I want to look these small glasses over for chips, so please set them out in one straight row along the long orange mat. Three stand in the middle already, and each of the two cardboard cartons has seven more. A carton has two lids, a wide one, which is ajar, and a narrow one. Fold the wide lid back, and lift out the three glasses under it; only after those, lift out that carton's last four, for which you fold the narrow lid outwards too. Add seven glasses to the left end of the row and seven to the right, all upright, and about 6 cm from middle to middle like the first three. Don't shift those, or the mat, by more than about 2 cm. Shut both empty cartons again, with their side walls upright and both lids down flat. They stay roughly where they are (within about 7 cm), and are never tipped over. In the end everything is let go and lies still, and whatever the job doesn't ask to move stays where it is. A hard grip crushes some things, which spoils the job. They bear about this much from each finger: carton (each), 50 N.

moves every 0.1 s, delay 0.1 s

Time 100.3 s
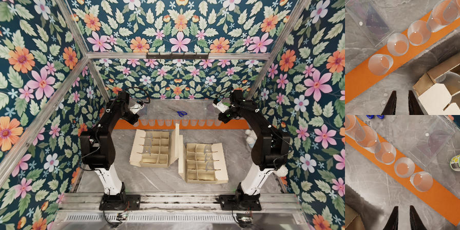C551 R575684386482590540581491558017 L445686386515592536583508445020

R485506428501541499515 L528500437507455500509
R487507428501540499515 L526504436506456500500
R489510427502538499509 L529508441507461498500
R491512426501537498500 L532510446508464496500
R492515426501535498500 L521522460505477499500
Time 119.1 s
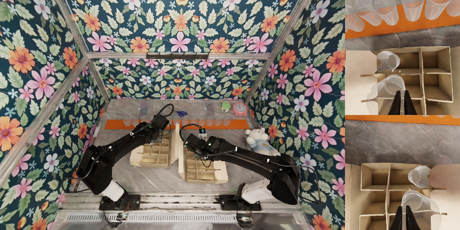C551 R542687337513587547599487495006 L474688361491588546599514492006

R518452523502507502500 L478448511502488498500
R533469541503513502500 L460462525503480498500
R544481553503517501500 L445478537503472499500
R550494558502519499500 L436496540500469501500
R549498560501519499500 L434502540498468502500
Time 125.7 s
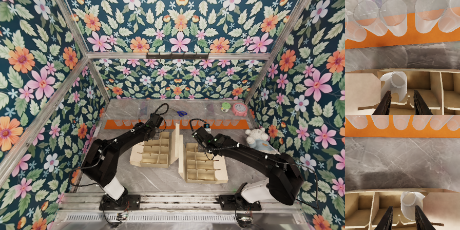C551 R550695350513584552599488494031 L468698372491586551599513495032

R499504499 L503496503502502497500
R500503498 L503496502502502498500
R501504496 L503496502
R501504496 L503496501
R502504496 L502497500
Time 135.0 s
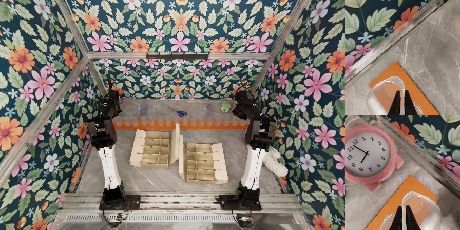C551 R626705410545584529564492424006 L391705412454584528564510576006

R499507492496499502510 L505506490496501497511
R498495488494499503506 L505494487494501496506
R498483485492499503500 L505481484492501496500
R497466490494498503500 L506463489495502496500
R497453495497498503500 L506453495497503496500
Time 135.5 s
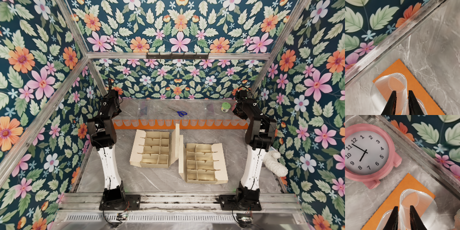C551 R626702409545585527564490424017 L392702411454585525564512576017

R487454488499492505500 L517455491498510493500
R478460479498486508500 L527460485498517491500
R462477454495478511500 L546479464495528487500
R451483439494473513500 L559484450494535485500
R445490425493470514500 L566486440494537483500
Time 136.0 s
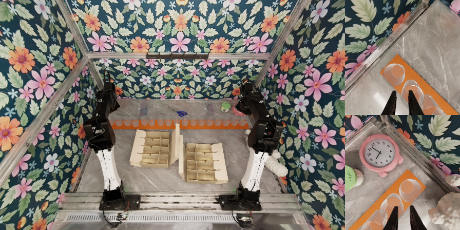C551 R621687402537588531572494431017 L398688405464589529575509566017

R442491428494469514500 L569486443496538483500
R441495429494470514500 L568491443496535483483
R442498427494472514500 L566496441495533483484
R444500424493475514483 L565498439494529484500
R445501421492477513483 L566499436494527485500
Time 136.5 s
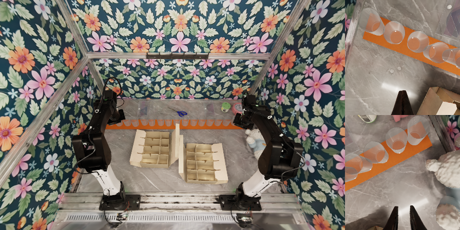C551 R602683372514593533590502456011 L420683382492595531595498532000

R446502420492479512500 L566499435494525486500
R446504418491481512500 L565500434494524486500
R448505417490482511500 L554500443495520488500
R449505418490484511500 L544501451496517490500
R456505430492485509500 L528502468496511493500
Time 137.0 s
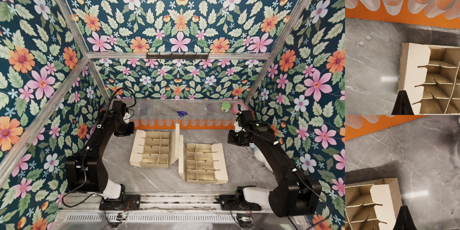C551 R581682344496595530598510480000 L442681360511596526599488504000

R462505441494486508500 L517503480497507494500
R478506461495492505500 L509504488497504495500
R489508476494496504500 L507504489497503496500
R496508486494499503500 L506504490497503496500
R497508489494500502500 L506504490497502496500
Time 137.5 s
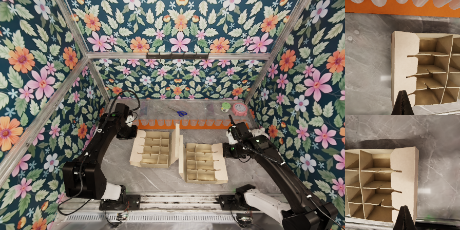C551 R570681329487595529599515495000 L446681355514596524599486498000

R498508489494500502500 L505503491498502496500
R498508489494499502500 L504500494499501497500
R499506491495499502500 L502499497
R498504494497499501500
R499501497
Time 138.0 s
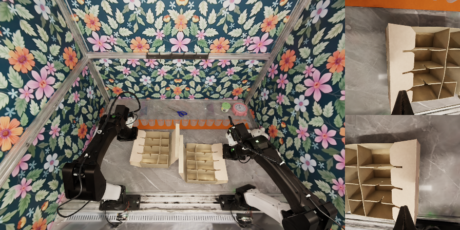C551 R569682327485596524598517494000 L448682353518596522598482496000

hold
hold
hold
hold
R507509503503496503500 L491509504502503499500
R513517506505491505500 L483518507504506497500
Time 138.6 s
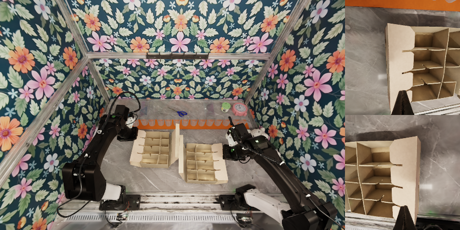C551 R569683326484596523598517494000 L448682353519596522598482496000

R522524504505494506500 L474525506503504496500
R523523504505495505500 L472526506502502497500
R514513506505497503500 L483516508503501498500
R506503508505498502500 L492509509502500499500
R499505512507497501500 L498513511503501499500
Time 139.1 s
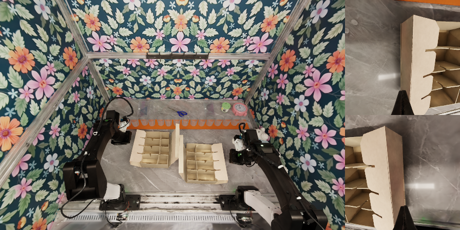C551 R579693325481595523597522491000 L438690352521595522598479496000

R498514513507498501500 L499520512504500499500
R498523510506498500500 L499530510
R498524510506498500500 L499532510
R499523509505499500500 L499531509501500500500
R500523507504499500500 L499530507
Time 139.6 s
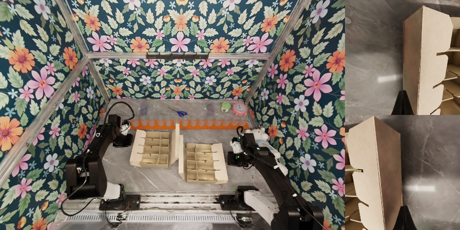C551 R579701326480595524597522492000 L438699352522595523598479495000

R500515504502501500500 L499521503499499499500
R501508501500502500500 L500513500498498499500
R493495503500504500500 L508500501498497499500
R486489504500505500500 L516493500497496500500
R478483506501505500500 L523488501498496500500
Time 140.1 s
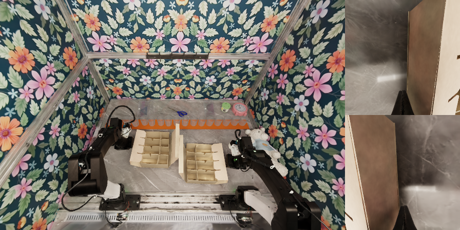C551 R578707325480595523597523492000 L439705352522595521597478496000

R477477510503506499500 L526482503500496501500
R473477512504506500500 L526480506502495500500
R471480513504506500500 L527481508502494500500
R469486513504506501500 L529487509503495500500
R467490514505505502500 L531491509503495500500
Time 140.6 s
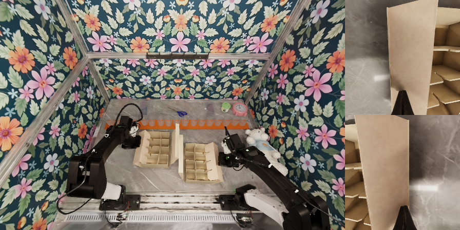C551 R566701325480595523597522493000 L451701351522595520597478496000

R467495515505504502500 L530497510504496500500
R467497515506504502500 L528500512505496500500
R473503514505503502500 L521508511504497500500
R481510511505502501500 L516515509502497501500
R500500500500500500500 L500500500500500500500
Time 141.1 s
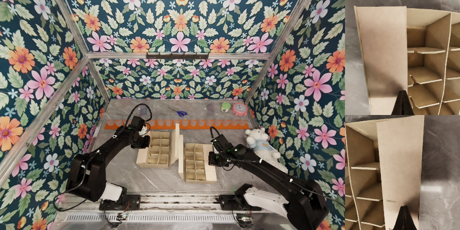C551 R555702326479595523597523495000 L464700351524594522597477494000

R500500500 L500500500500500500500
R503498498 L498499500
R502499499 L500499501
R501499499 L499499502
R505493495498500498500 L501500503
R508488492496500497500 L502501504502499500500
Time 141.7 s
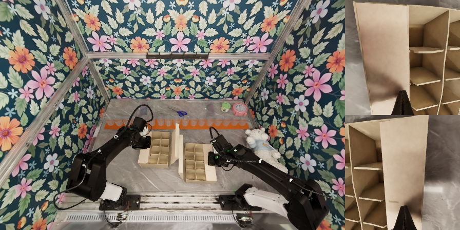C551 R554702326478595523597523495000 L465701351525594522597476493000

R510476494498503494500 L503503504
R510464501501506493500 L503505504
R497453510510508490500 L504506504
R487449515517509485500 L503507503
R475458511516504487500 L501506503500498501500
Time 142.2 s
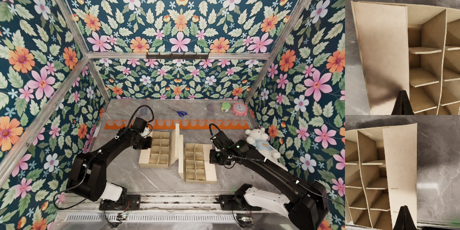C551 R554692325486596524598516493000 L466702351526594523597475492000

R471468509513501490500 L500505502
R485481508509503493500 L499504502
R497488507507504496500 L499504502
R504492507505505497500 L499504502
R504493507505504498500 L499504502
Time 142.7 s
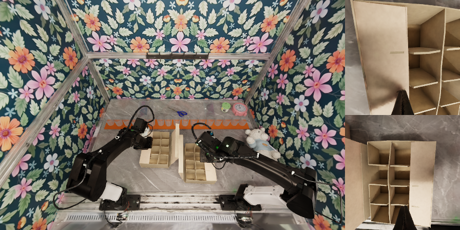C551 R544683326494594533600508497000 L467702351526594523597475493000

R502493507504503499500 L499504502
R501493507504503500500 L499504502
R500493506503502500500 L499504502
R499495504 L499504502
R499498502 L499503502
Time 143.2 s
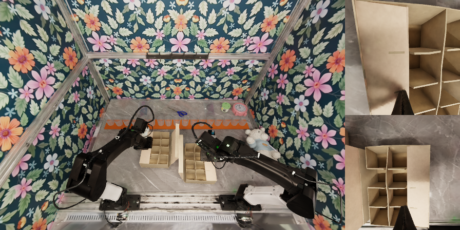C551 R545682327496593536600507494000 L467702351526594523597475494000

L498503502
L499503502
L499503502
L499503502
L497497497497500502500
L495490492495500503500
L493479493495498504500
L491468496497497505500
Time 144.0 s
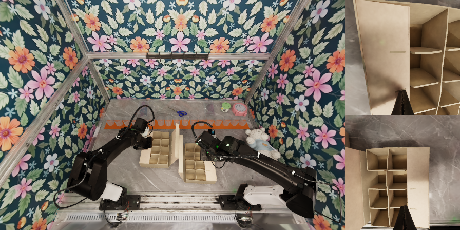C551 R545681328496593537600506493000 L466702350524595521597477495000

L501458506504494510500
L510453512508493515500
L523448515511494519500
L526446517512493522500
L531449517511493521500
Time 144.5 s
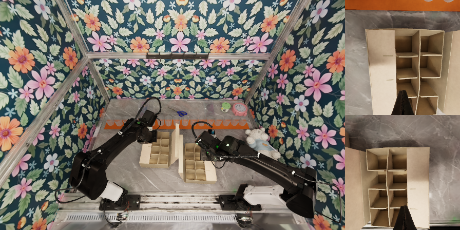C551 R545681328496593537600506493000 L473686355510595529599491495000

L534451516510494520500
L542462515507494515500
L547473513504495512500
L553486513502496507500
L556493513501497503500
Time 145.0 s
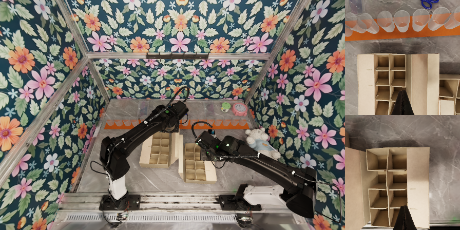C551 R545681328496593537600506493000 L502671364495591542600507495000

L546504511501499501500
L535511507501500501500
L513509501
L503501501
L496493501
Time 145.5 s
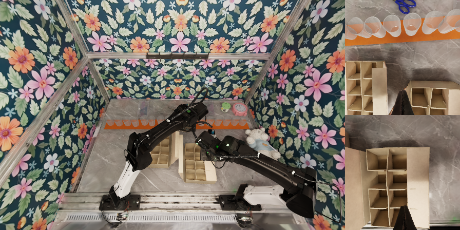C551 R545681328496593537600506493000 L518676367496590542600507494000

L495491502
L495492501
L496492501
L496493501
L497494501
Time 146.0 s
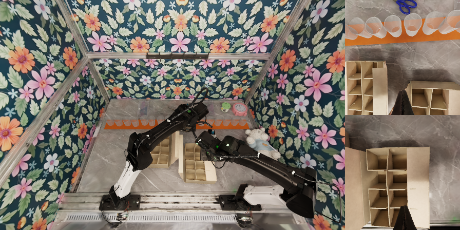C551 R545681328496593537600506493000 L518675367495590543600508495000

L498498500
L499498499
hold
hold
hold
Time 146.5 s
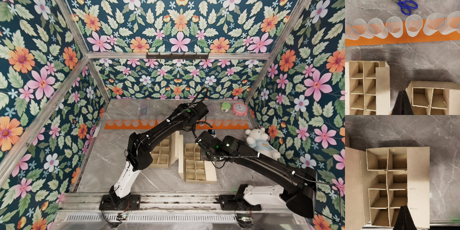C551 R545681328496593537600507493000 L517674367494590543600508495000

L503513499495499498500
L505527499490499496500
L500534500488500497500
L494539503488500499500
L483529504492501500500
L478515504497502500500
L473502501500503498500
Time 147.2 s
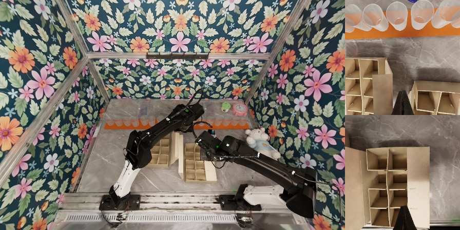C551 R545681328496593537600507493000 L512686368491594533599510497000

L471485501504504496500
L468479501505504494500
L466484501504504495500
L464494501500504496500
L464501502498504497500
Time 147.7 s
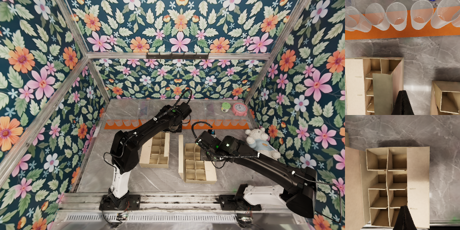C551 R545681328496593537600506493000 L498682368493593535599509496000

L466508503498504496500
L467513503498504496500
R505500499500501498500 L472517502498503496500
R510501498500503497500 L477519503499503496500
R499485501503504491500 L483521502499503496500
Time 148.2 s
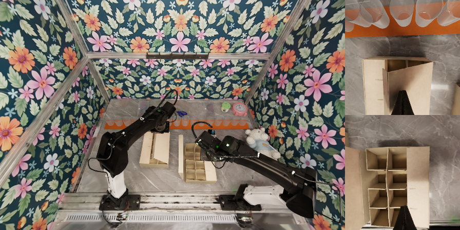C551 R545682327497593536600506493000 L481687369492595531600510497000

R487469504506505486500 L487522501499503496500
R458457511508503486500 L492521502500503496500
R441455515509503489500 L495520502500502496500
R431470514507503494500 L496519499499502496500
R426484513505503497500 L496520497498501497500
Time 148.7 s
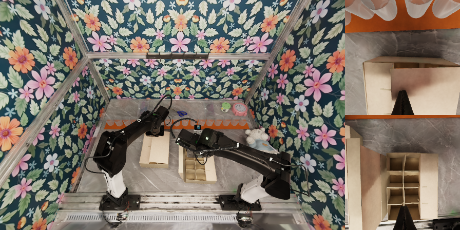C551 R527671330507592539600494495000 L474697369491596528599510497000

R439500510504503499500 L497515497498501497500
R450510509504502499500 L500509498499502497500
R476508505503502499500 L502505499500502497500
R491500505503502499500 L503504498499502497500
R500493505504502500500 L502504498499502497500
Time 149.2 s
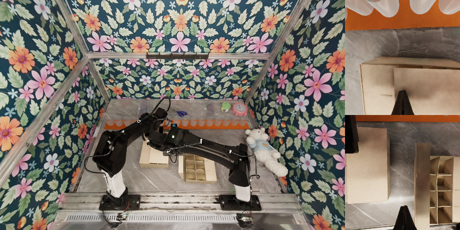C551 R504675332509591540600492496000 L473700368491596527600510498000

R501490505504502501500 L502503498499502497500
R501492505504502501500 L501503498
R501492505503501501500 L501501498
R501493504503501500500
R501494503 L501497500
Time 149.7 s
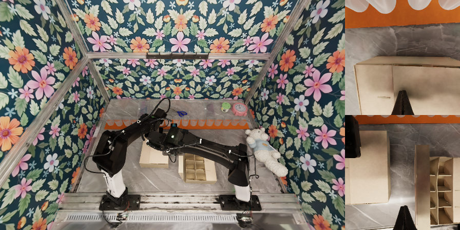C551 R504674333509591542600493495000 L473702368494597525600508496000

R501497502 L501496501
L500497501
hold
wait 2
R494514501500500503500 L497493496498499502500
R489527503500500505500 L495488492496499503500
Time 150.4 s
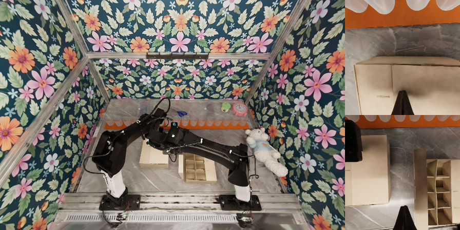C551 R504672334509590543600493494000 L473701368495596526600507496000

R496536502500500504500 L496475493497499502500
R503534500500499503500 L497465494
R516515499500499504500 L497456485501499498540
R525496499500499504500 L496453474502498495540
R531485499500498505500 L490463449502498492526
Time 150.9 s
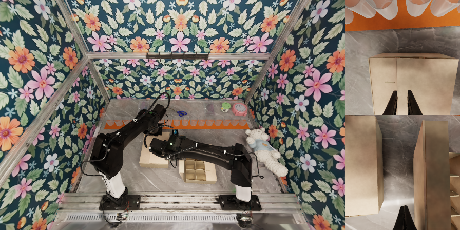C551 R508687332513590542599489494000 L473690366495596527600506496027

R534485499499497505500 L487476431502497490500
R538494497496497503500 L480490416500497491500
R539500496493496503500 L481494414499497491500
R538508496492496504500 L486493427501499491500
R538513497491496505500 L489492437503500491500
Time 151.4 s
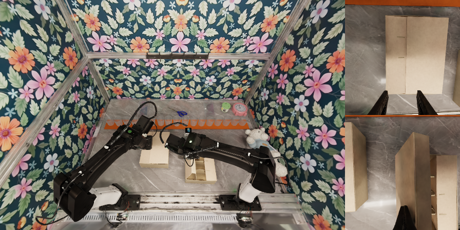C551 R524683332510591541599492493000 L465678339508594535600493498040

R532520497492496505500 L495498461500500495500
R525524498493497505500 L497504480497499499500
R517527498494497504500 L500508495495498501500
R512528498494497505500 L501510499495499502500
R506526499495497505500 L501508499496499502500
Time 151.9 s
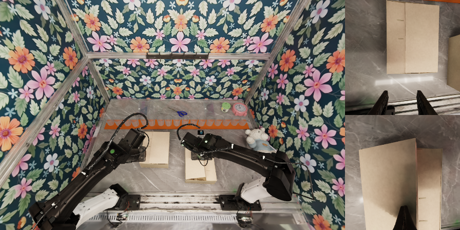C551 R539691332511594533599491492000 L462674326515591539599485496040

R503524499496497505500 L502507498497500502500
R502522498496498504500 L501505498
R505523497495499503500 L500504499
R503516497496499503500 L499502500
R500510497497498503500
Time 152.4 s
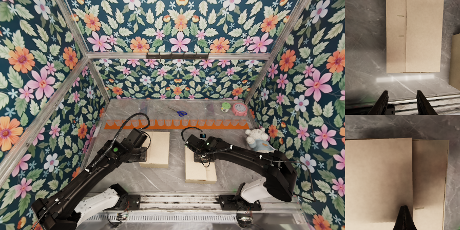C551 R544701331511595527599491492000 L463676326513592536599487497040

R496505498498497503500
R496504497498497503500
R497504497498498503500
R498504497498498502500
R499503497498498502500
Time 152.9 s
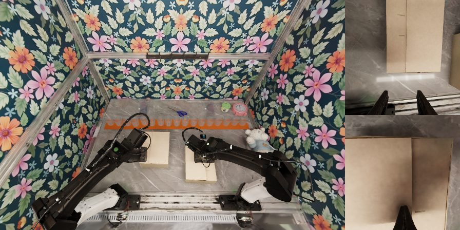C551 R544701331510596527599492493000 L463677326513592536599487497040

R499501498
hold
hold
hold
hold
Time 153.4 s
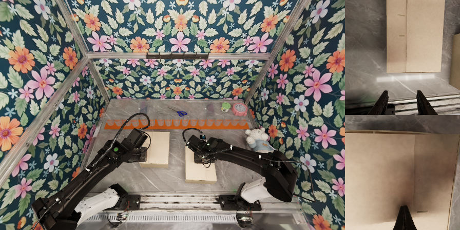C551 R543702330508596526600493495000 L462677326513592536599487497040

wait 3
R505494497499501498500
R508488494498501496500
R508475494497501496500
R505464496498501497500
R507450492503501505540
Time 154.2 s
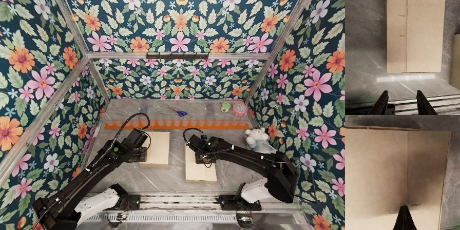C551 R545699329510597524599491495000 L462677326513592536599487497040

R513443484506502511540
R523448475510502516525
R525456471512502519500
R518478479507502512500
R510495487501501505500
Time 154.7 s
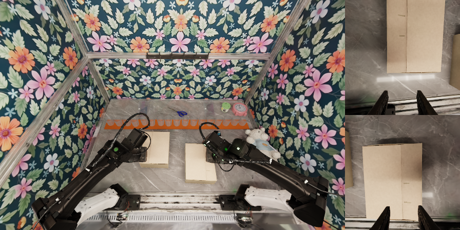C551 R551678323491592539599512494039 L462677326513592536599487497040

R499504497
R497506499497501498500
R497504499
R497502500
R498501500
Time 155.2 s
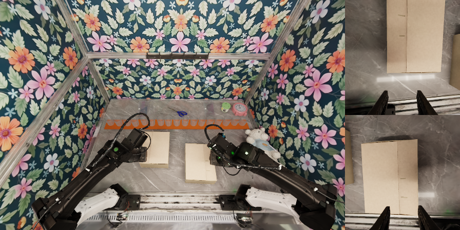C551 R553678321490592538599513493039 L462677326513592536599487497040

hold
hold
hold
hold
hold
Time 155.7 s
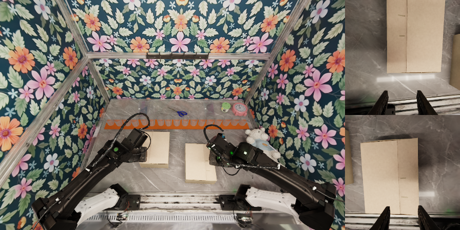C551 R553678321491592537599513492039 L462677326513592536599487497040

hold
hold
hold
hold
hold
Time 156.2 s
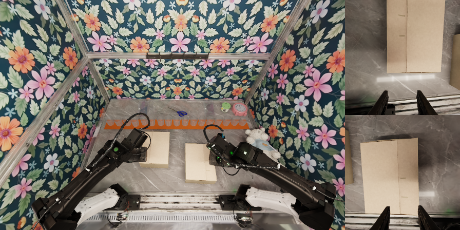C551 R553678321491592537599513492039 L462677326513592536599487497040

hold
hold
hold
hold
hold
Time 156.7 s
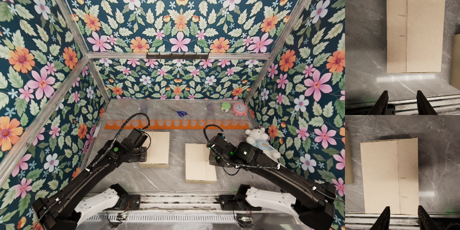C551 R553678321491592537599513492039 L462677326513592536599487497040

done
